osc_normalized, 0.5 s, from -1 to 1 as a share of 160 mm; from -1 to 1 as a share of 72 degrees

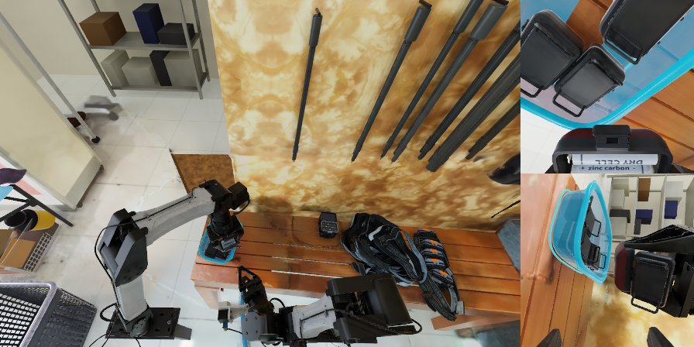R 122 -5 97, 84 49 -24, 21 12 97, 62. L 224 52 104, -21 -8 -98, 47 -88 -3, 61. Camera -77 -63 846, 64 1 -77, 1 -100 0

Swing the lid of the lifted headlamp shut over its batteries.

[0.000, 0.000, 0.000, 0.000, 0.000, 0.000, -0.32, -0.001, -0.001, 0.004, 0.001, 0.000, 0.001, -0.08]
